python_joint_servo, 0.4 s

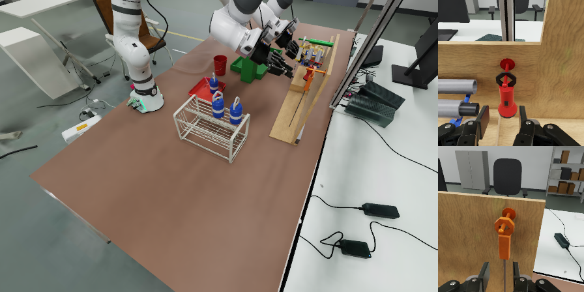R joints 66 17 -54 -110 141 173 -130, 721 -369 347, 88 21 -41, 25 -97 2, 35. L joints -37 49 -16 -67 78 132 -95, 712 -15 236, 83 6 -56, 8 -100 0, 42. Camera 814 -1087 757, -30 51 -80, 87 50 -1
right.servo_j([1.155, 0.295, -0.940, -1.914, 2.463, 3.020, -2.274])
right.gripper.move(0.035)
left.servo_j([-0.644, 0.855, -0.271, -1.169, 1.364, 2.301, -1.658])
left.gripper.move(0.042)

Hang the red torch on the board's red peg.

finish()
